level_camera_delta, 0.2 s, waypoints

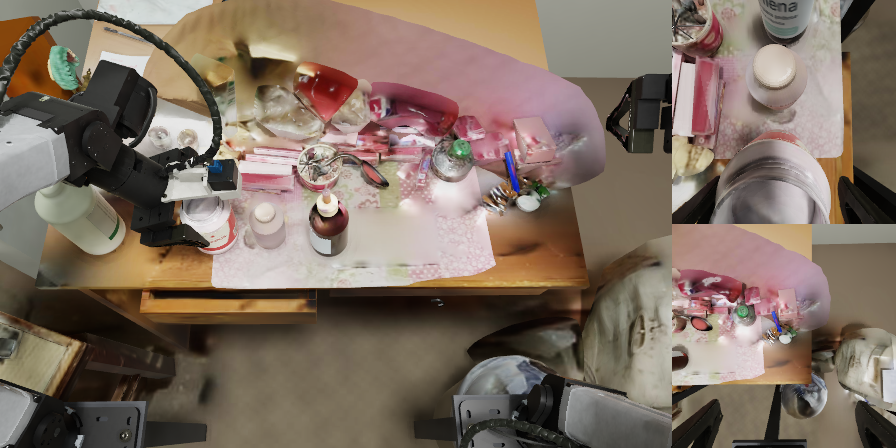R 330 396 275, 1 87 49, 100 -1 0, 93. L -165 630 275, 49 87 -1, 0 -1 -100, 81. Camera 720, 3 92 39, 100 -3 0

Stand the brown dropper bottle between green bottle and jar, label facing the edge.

R500500500 L504439503501500499499
